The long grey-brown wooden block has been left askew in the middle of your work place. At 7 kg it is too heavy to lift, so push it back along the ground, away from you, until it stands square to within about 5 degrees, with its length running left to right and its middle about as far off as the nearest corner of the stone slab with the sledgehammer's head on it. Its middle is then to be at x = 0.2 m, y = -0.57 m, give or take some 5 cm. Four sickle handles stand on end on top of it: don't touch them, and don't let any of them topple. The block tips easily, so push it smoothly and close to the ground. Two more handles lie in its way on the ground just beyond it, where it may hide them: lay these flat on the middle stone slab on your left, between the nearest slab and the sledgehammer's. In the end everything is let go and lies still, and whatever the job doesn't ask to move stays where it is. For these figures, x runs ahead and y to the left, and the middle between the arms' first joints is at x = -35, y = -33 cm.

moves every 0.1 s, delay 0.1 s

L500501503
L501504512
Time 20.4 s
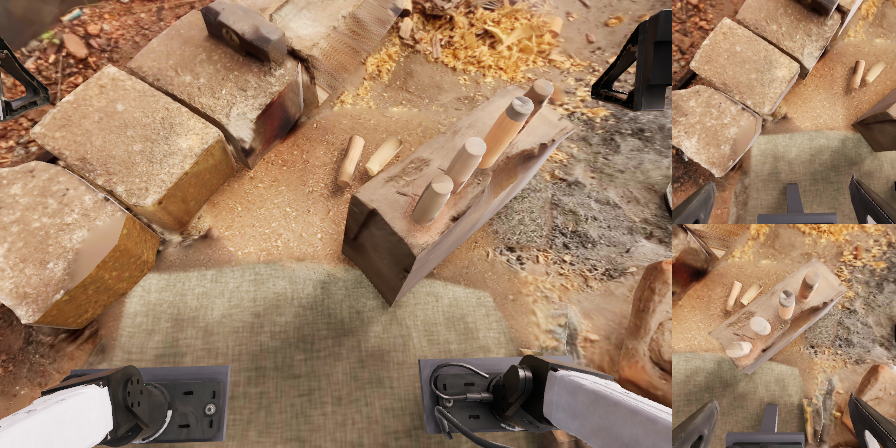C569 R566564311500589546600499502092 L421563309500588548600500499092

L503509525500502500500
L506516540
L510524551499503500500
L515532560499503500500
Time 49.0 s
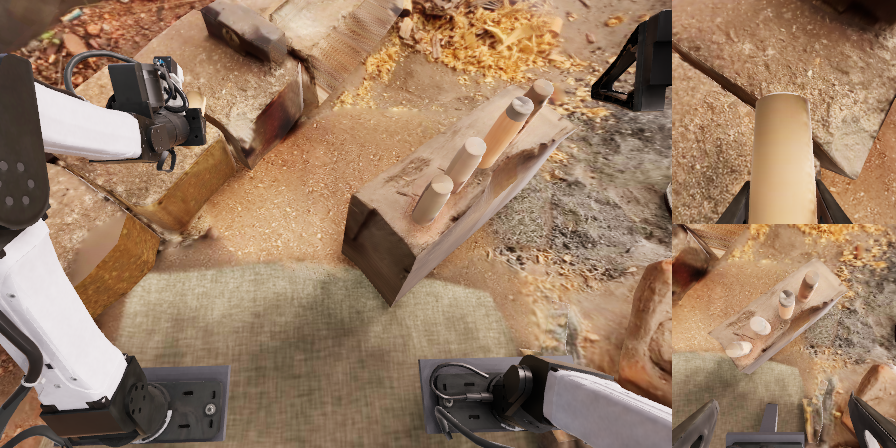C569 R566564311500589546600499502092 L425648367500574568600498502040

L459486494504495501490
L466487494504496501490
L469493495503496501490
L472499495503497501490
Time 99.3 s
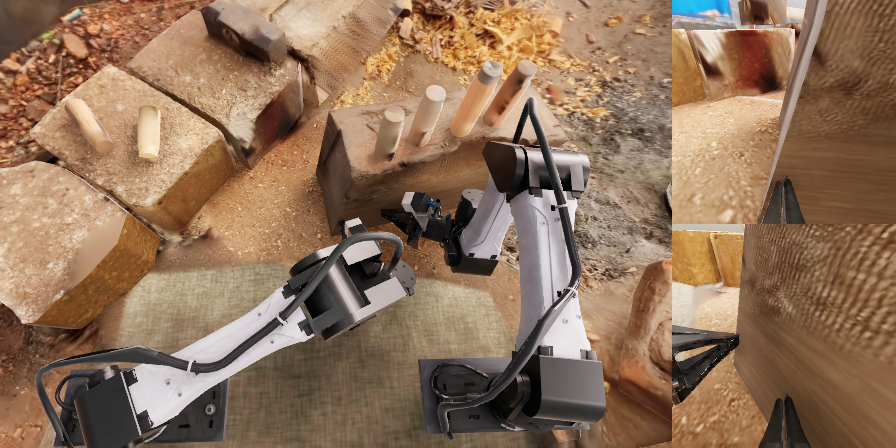C569 R523684331410520539539497592000 L501684327467512594595503532000

R498500523506503496500 L508508516497505495500
R498490534512504495500 L502502522499501494500
R498488536513504495500 L501501523500501493500
R497483545516504495500 L497497528501498493500
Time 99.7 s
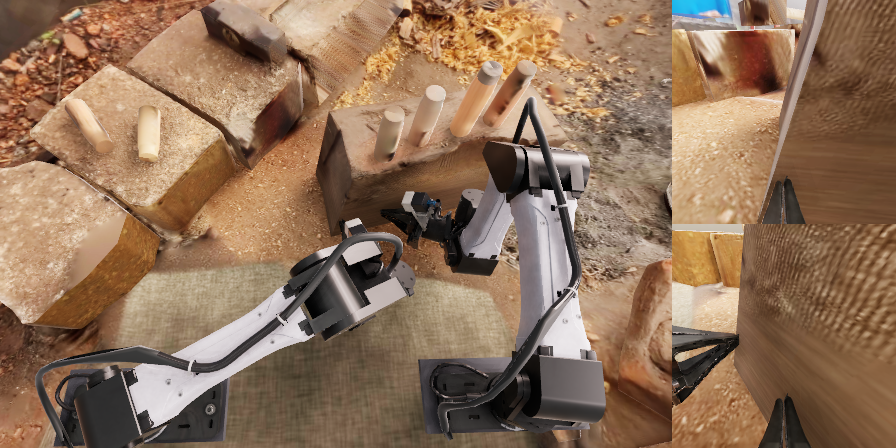C569 R523684331410520539539497592000 L501684327468512594595503532000

R496477552519505494500 L493493533502496492500
R496478553518506495500 L494494534501496492500
R500500500500500500500 L500500500500500500500
L500500500500500500500
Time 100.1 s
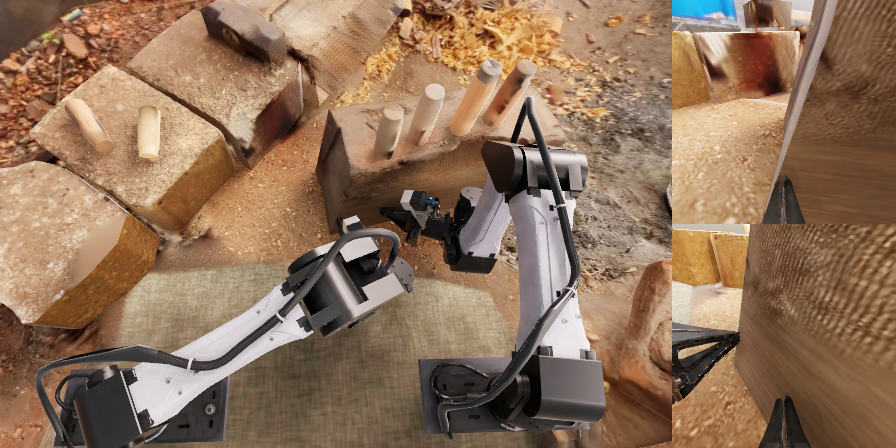C569 R522683333410520539538495592000 L499683328465511593594503535000

L501501498
L501501498
L501501498
R500511499496501500500 L512511497496506499500
R501521498493502500500 L524521495493512498500
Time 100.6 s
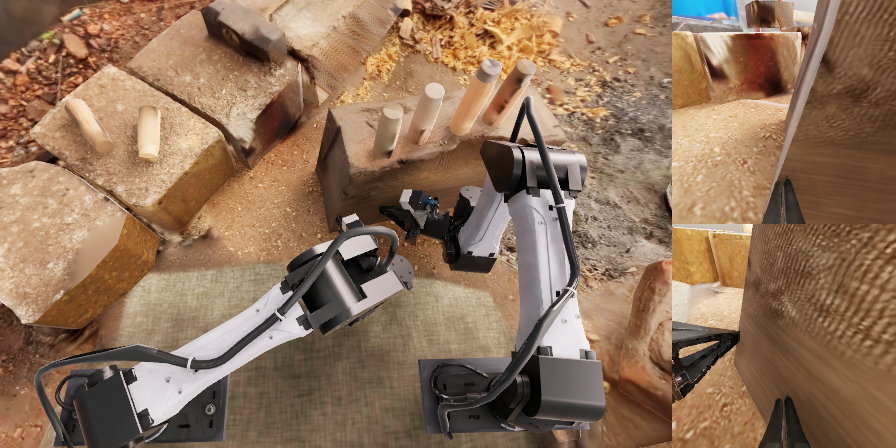C569 R522683333410520539539494592000 L499683329464511593593503536000

R501526498492502500500 L532524495492515495500
R501524498493502500500 L532522500493515494500
R502521498494503500500 L529522505493515494500
R502515505498504498500 L525517507494513494500
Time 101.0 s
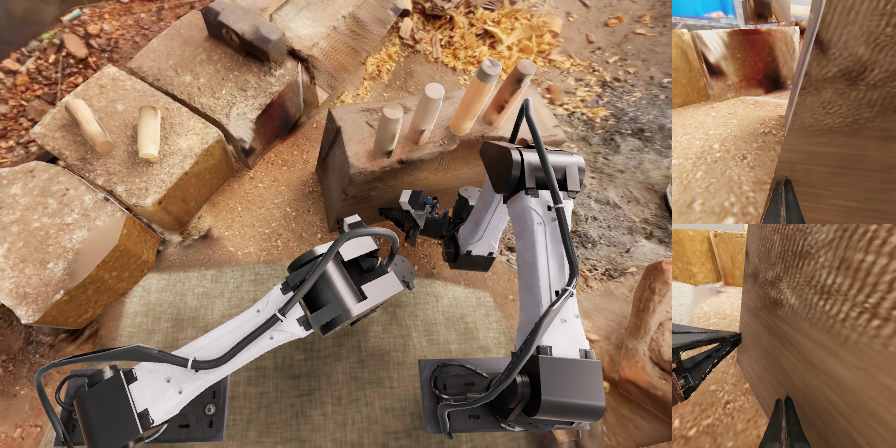C569 R522685333409520537538498593000 L500685329465512593593505535000

R502511511500504498500 L523513510495512494500
R503502523506505497500 L520506517497509492500
R503493535512506495500 L517500523499506490500
R503492537512506495500 L516499524499505490500
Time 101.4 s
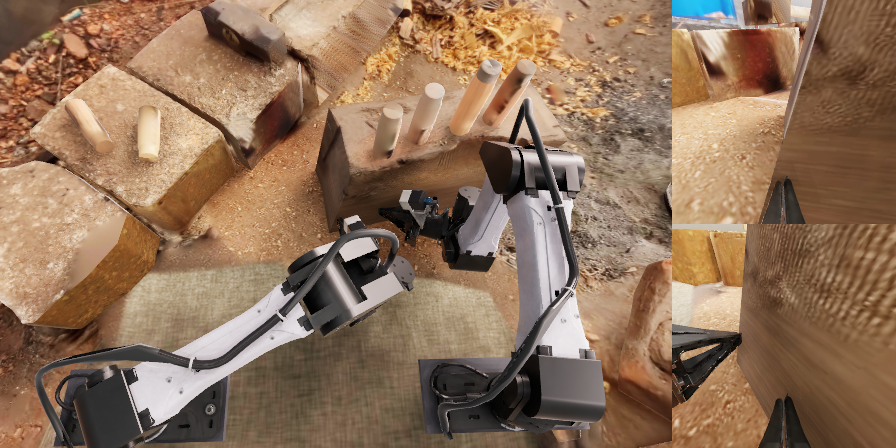C569 R522685333409520537538498593000 L500685329465511593594505535000

R503486545516506494500 L513494530500503489500
R502479554519507494500 L510489536502501487500
R501479555519507494500 L510489537501501487500
R501481554517508494500 L510491536501502488500
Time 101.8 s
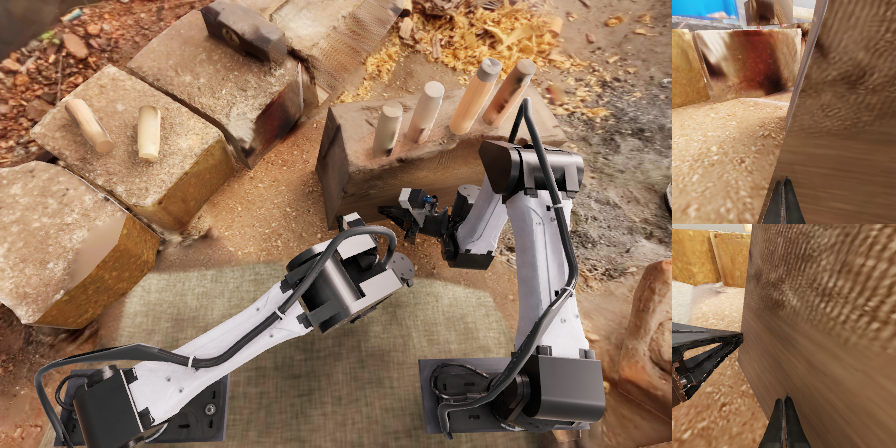C569 R521685334409519537537496593000 L499685331463511592593503537000

R501482553515509495500 L511491535501503488500
R500483553513511495500 L511490536501503488500
R499483554512512495500 L511490538501503488500
R500500500500500500500 L500500500500500500500
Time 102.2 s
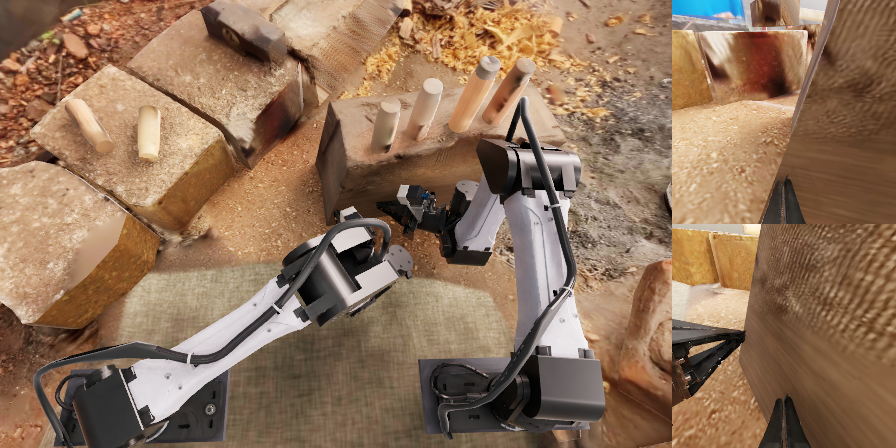C569 R520684336409519537537494593000 L498684333460511591592503540000

R500500500500500500500 L500500500500500500500
hold
hold
L505502496
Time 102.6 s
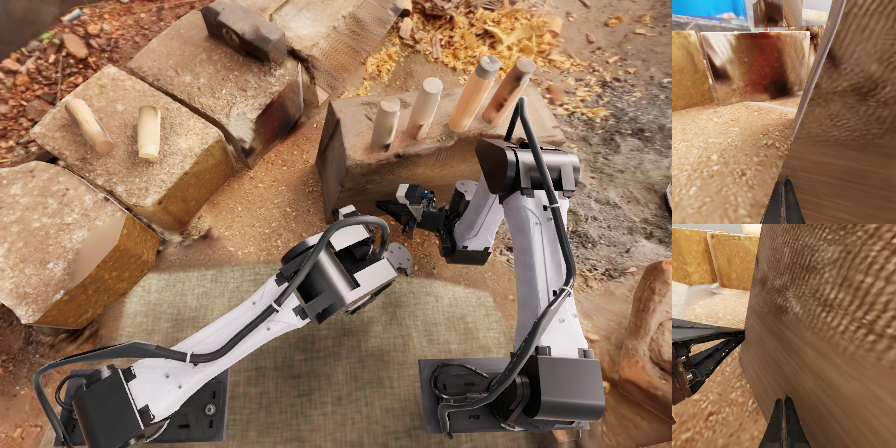C569 R520684337409519538537493593000 L497684334459510591591502541000

L509504494
L515503493
L522501493502503494500
L525500493503504493500
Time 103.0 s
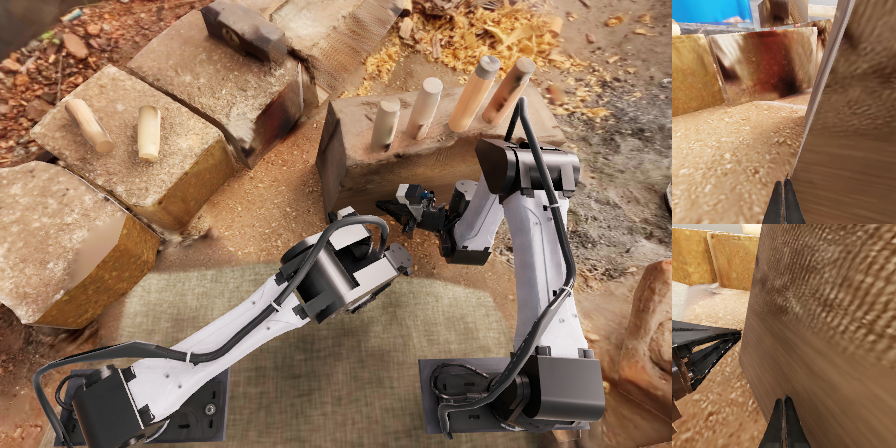C569 R520684337409519538537493593000 L495685333455510589589509544000

L527500493503505492500
L528500492502505493500
L527502491501505494500
L525500493502505492500
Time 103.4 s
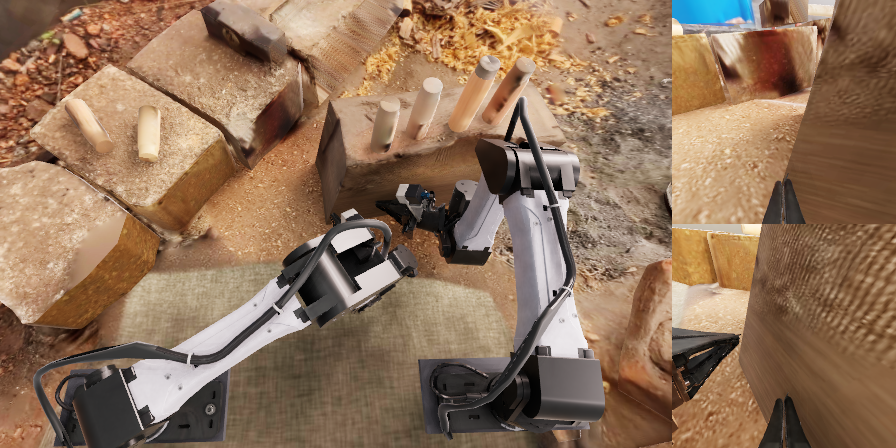C569 R520684337409519538537493593000 L496686332454510588589511545000

L525498495503505490500
L522498495502505492500
L522498496502505494500
L522498496501505495500
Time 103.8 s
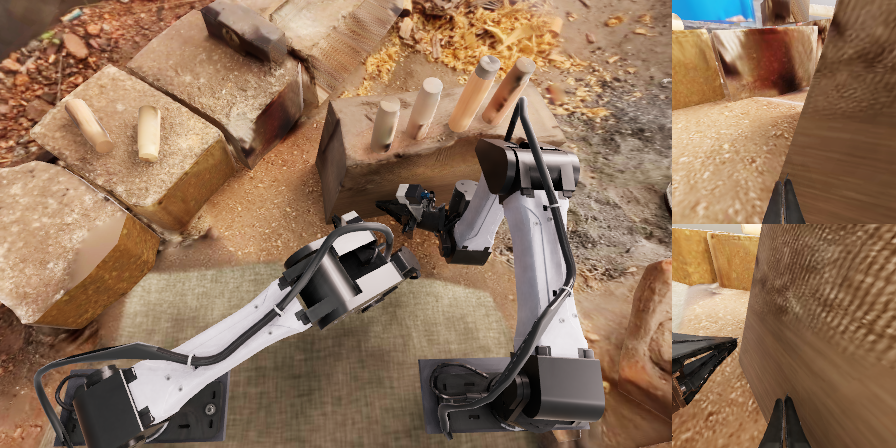C569 R520684337409519538537493593000 L497687331454510588589507545000

L522498496500506496500
L517500496500505497500
L510501498499503498500
L505502500
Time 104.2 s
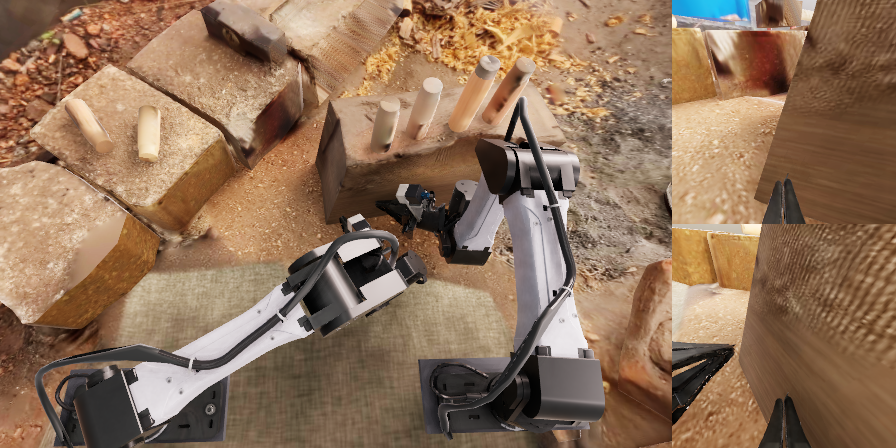C569 R520684337409519538537493593000 L501686330458509590591502542000

L503501501
L503500501
L503499501
L502499501
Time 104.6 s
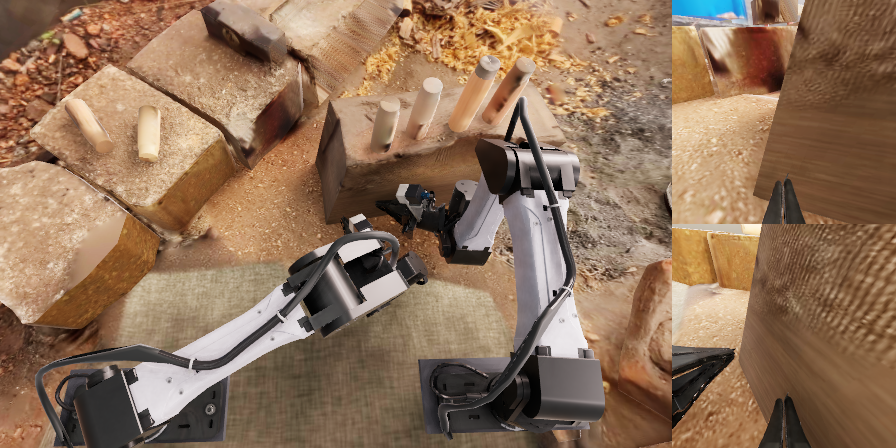C569 R520684337409519538537493593000 L502686330459511590591504541000

L502498501
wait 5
R502512500495504500500 L505504504497508498500
R504525499490508499500 L510510508494516497500
R504524499491507499500 L501519510488517509500
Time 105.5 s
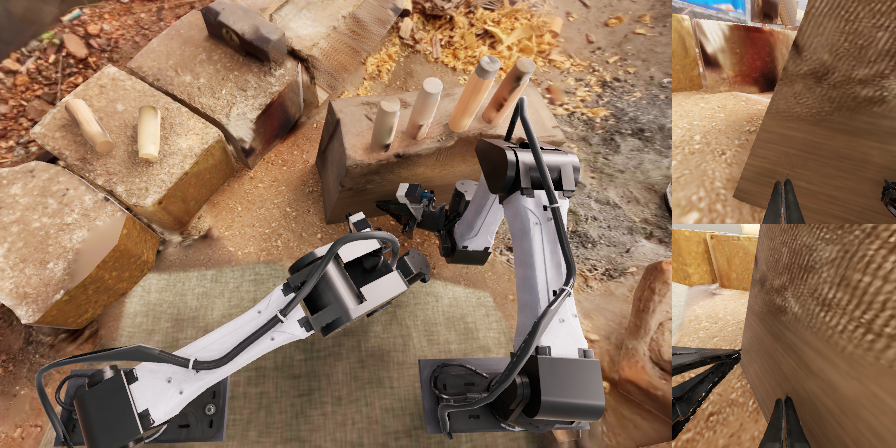C569 R520684337409519538537495593000 L506684332464511593592488538000

R504523499493506498500 L494527511485515517500
R504519505497506497500 L486524511489508514500
R504515511500507496500 L482519509493503511500
R504505524506507495500 L480509511496498506500
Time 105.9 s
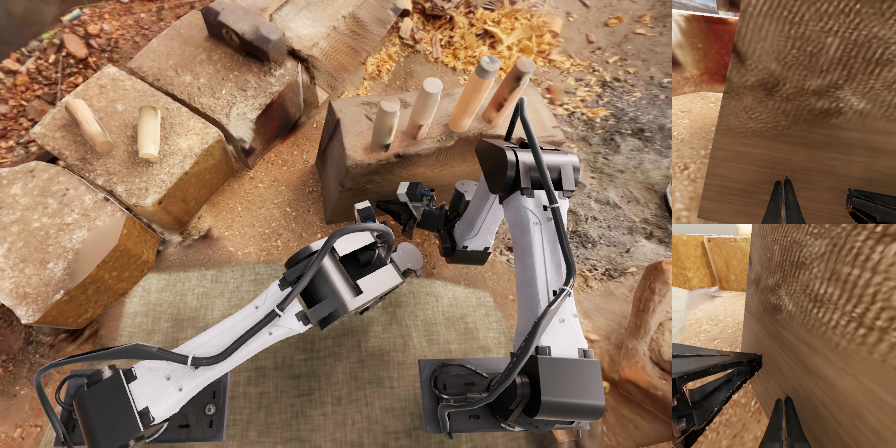C569 R520684337409519538538499592000 L510683336475515596596491527000

R505495537512508494500 L476500518499494502500
R504488545516509493500 L473495525501492500500
R503482554519511493500 L471490531502491498500
R502482555518512493500 L471489534502491498500
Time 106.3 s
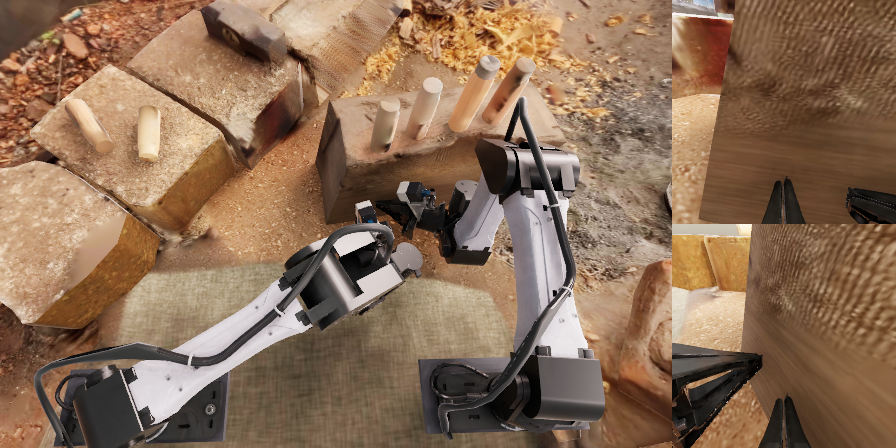C569 R520684337409519538538499592000 L509683336475515596596493526000

R501482556517512493500 L471489536502491497500
R500483555516513493500 L472489537502491498500
R500500500500500500500 L500500500500500500500
L500500500500500500500
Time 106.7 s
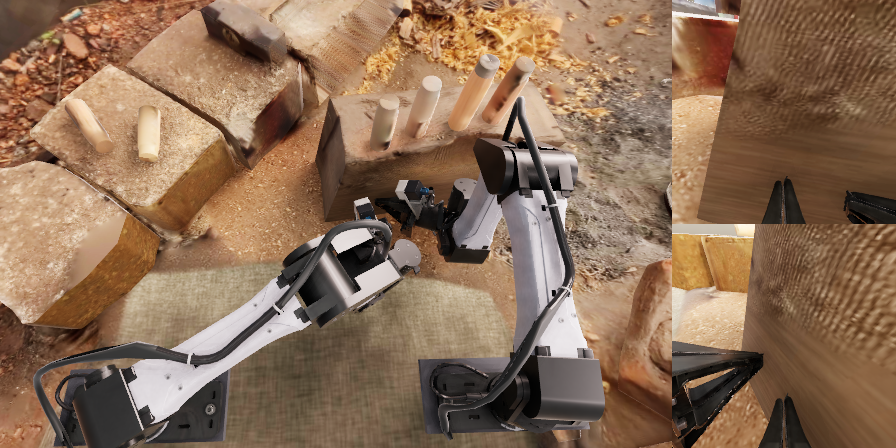C569 R520684338410519539539497592000 L509682338475515596596491527000

hold
L496500502
L496500502
R501509499498503498500 L489512496496500505500
R502519499496505497500 L483524490493500510500
R503524498494507497500 L478531486491501512500
R503524499494507497500 L479528493493501510500
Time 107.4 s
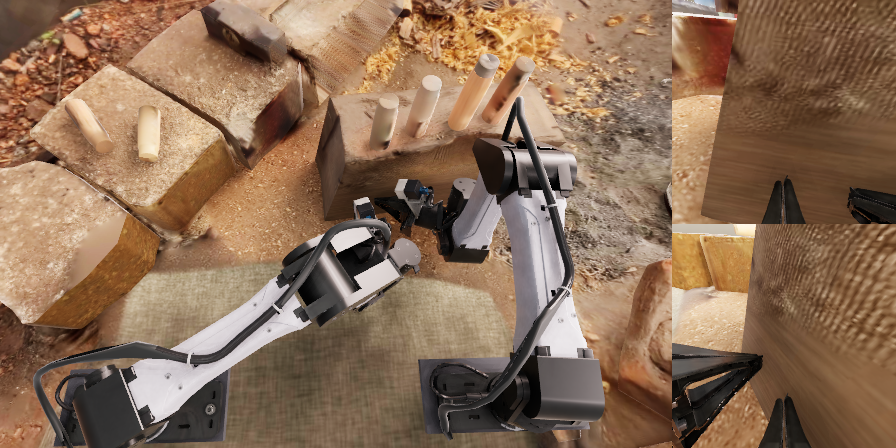C569 R520684338410519539539497592000 L508684337474516595596494527000

R503524499494507497500 L480524500494501508500
R503520505497507496500 L481519504495499506500
R503516511500507496500 L481515506497498505500
R503505523506508495500 L479505513500495502500
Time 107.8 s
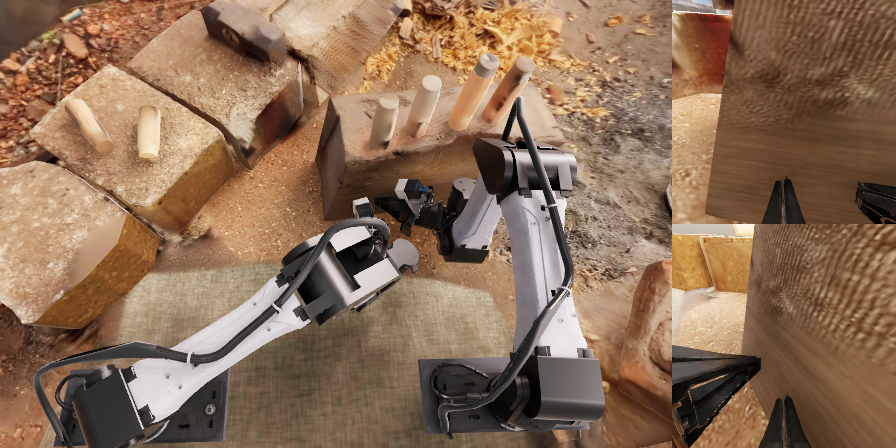C569 R520684338410519539539498592000 L508685338475517595596495526000

R503495536512509494500 L477496522502492499500
R503488544515510493500 L474490528503490497500
R502482552518511493500 L472484535505488495500
R500482553517512493500 L472483538505488495500
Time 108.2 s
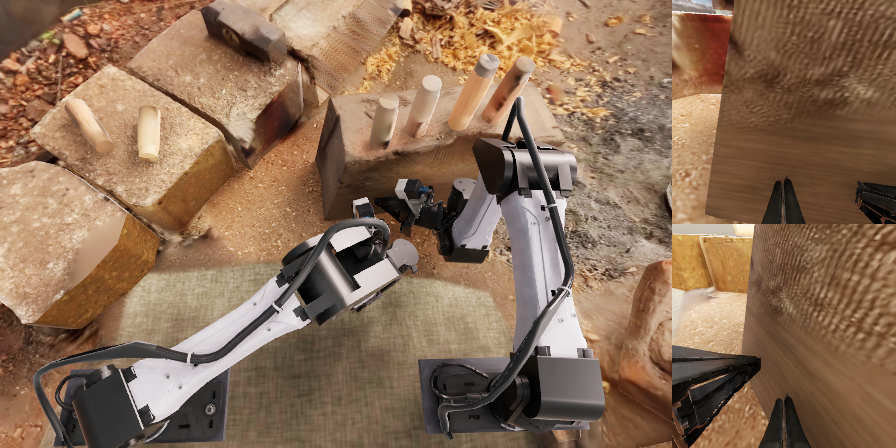C569 R520684338410519539539498592000 L508685338475517595597495526000

R499481554517513493500 L472482540505488495500
R500500500500500500500 L500500500500500500500
L500500500500500500500
R504500497 L499501496
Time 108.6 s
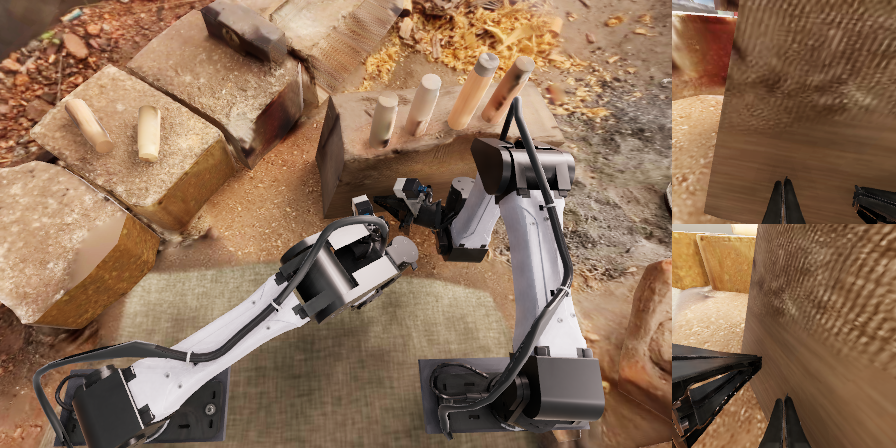C569 R519683339410519540540496592000 L508684339475516595596494527000

R503500497 L497501498
R502501497 L497501498
R501502497 L497501498
R502511502499504498500 L489509501498498504500
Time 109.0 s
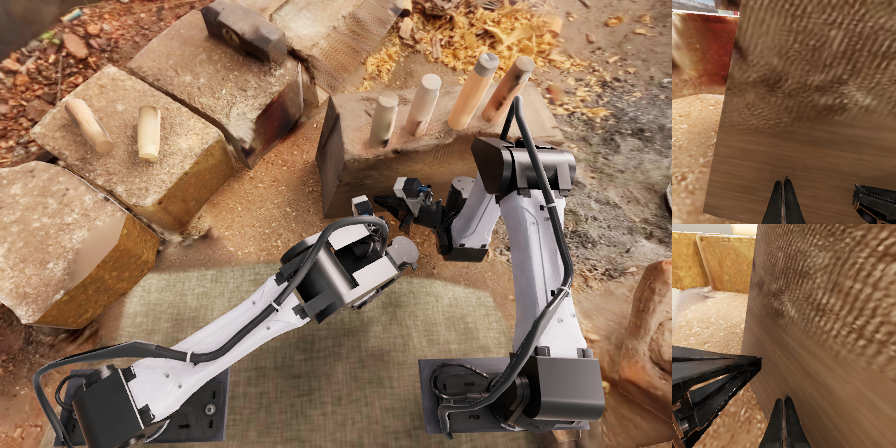C569 R519683339410519540540496592000 L508684339475516595596493527000

R503520507498508496500 L480516503495498508500
R503509519504508495500 L479506511498495505500
R505497532510509495500 L479495519501493501500
R504491540513510494500 L477489526503491499500
